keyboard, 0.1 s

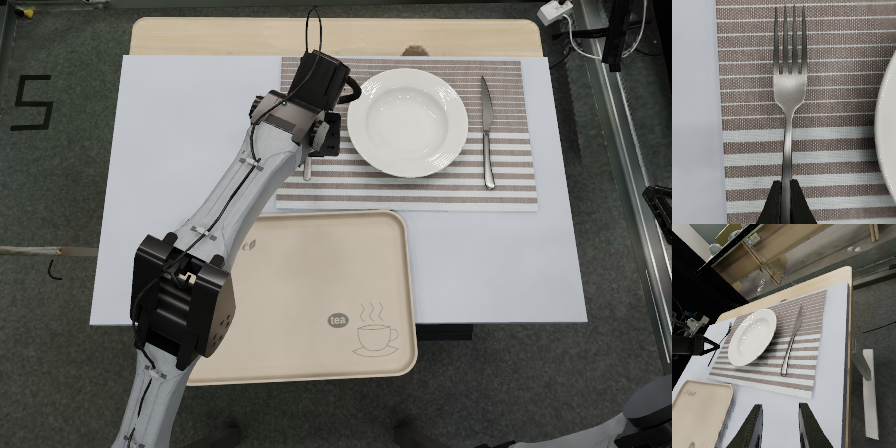R 445 640 241, -51 38 77, 79 56 25, 26. L -28 781 392, 3 92 40, 100 -1 -4, 8. Camera 832, 2 96 29, 100 -2 0

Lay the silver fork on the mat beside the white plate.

R> x1 L> x8
